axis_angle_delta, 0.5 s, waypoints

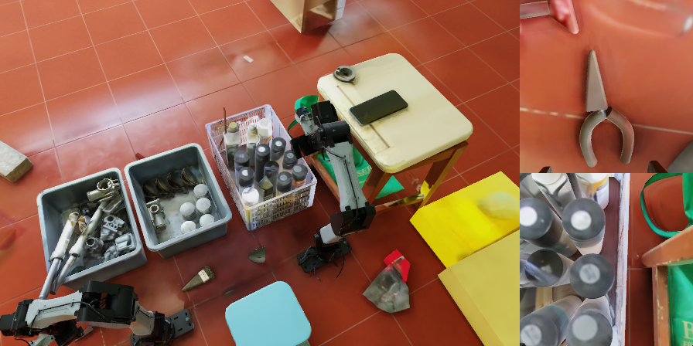R 278 -352 320, 51 1 -86, 1 -100 -1, 95. L 113 536 93, 6 -12 -99, 96 27 3, 57. Camera -330 119 1330, 48 -24 -84, -44 -90 0

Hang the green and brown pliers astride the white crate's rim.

left position: -0.1 -0.3 -7.9; rotation: -0.55 0.21 0.81 2.3; gripper: 4.4
